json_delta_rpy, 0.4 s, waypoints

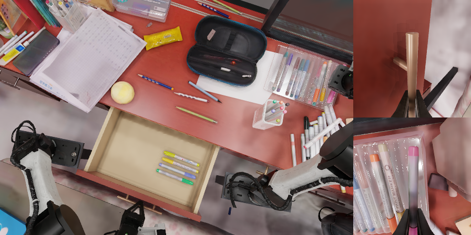R 358 -505 214, 16 -5 -99, -28 -96 0, 11. L -125 21 68, 70 -10 -71, -70 11 -71, 9. Camera 28 -74 1027, 17 3 -99, 20 -98 0

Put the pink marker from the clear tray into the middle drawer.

{"right": {"position": {"x": -63.0, "y": 137.6, "z": 125.4}, "rotation": {"roll": -0.4, "pitch": -1.1, "yaw": 21.4}, "grip": 0.00}, "left": {"position": {"x": 0.1, "y": 0.0, "z": 0.0}, "grip": 0.00}}
